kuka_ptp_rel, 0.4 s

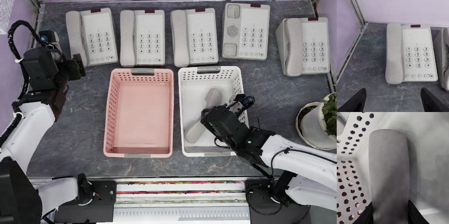R joints 50 78 28 -2 15 83, 239 -95 43, 60 28 -75, -43 -68 -60, 44. L joints 6 80 43 3 -3 1, 404 354 146, 82 13 -55, 14 -99 -3, 77. Camera 16 28 796, 30 1 -95, -1 -100 -1

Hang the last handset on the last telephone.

R: PTP_REL {A1 -0.57, A2 -2.66, A3 1.34, A4 -5.79, A5 -0.62, A6 -0.82}
R: GRIP(0.0)
L: GRIP(77.7)
